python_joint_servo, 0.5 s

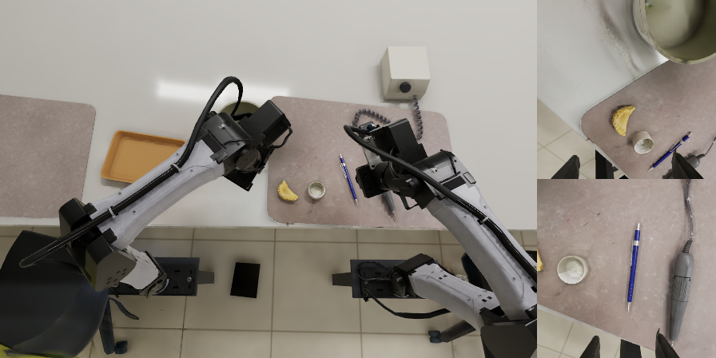R joints 25 69 59 -62 2 4, 232 -204 162, 32 11 -94, 36 -93 1, 37. L joints -48 98 90 -71 -5 -106, 249 58 177, 21 -8 -97, 83 -50 22, 65. Camera -2 16 871, 30 1 -95, 1 -100 -1
right.servo_j([0.441, 1.199, 1.035, -1.075, 0.040, 0.075])
right.gripper.move(0.037)
left.servo_j([-0.829, 1.706, 1.566, -1.237, -0.092, -1.851])
left.gripper.move(0.065)

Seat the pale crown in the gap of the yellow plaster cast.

right.servo_j([0.653, 1.313, 0.915, -0.910, 0.064, 0.174])
right.gripper.move(0.035)
left.servo_j([-0.666, 1.495, 1.451, -1.264, -0.119, -1.877])
left.gripper.move(0.064)
